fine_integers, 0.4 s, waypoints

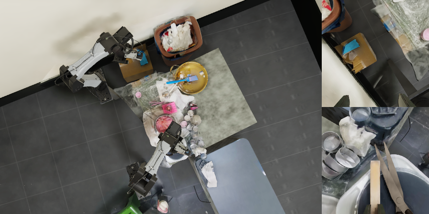R 308 -213 75, 32 -48 -82, -81 -58 2, 9. L 226 353 201, 21 -15 -97, -56 -83 1, 55. Camera 253 -49 1489, 3 7 -100, 92 -38 0
30793,-21309,7481,24411,-12460,7601,862,22567,35333,20083,28996,-8857,3719,5537

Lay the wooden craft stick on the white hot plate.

30701,-20879,6928,24469,-12396,7531,0,22585,35304,20092,28981,-8857,3739,5642
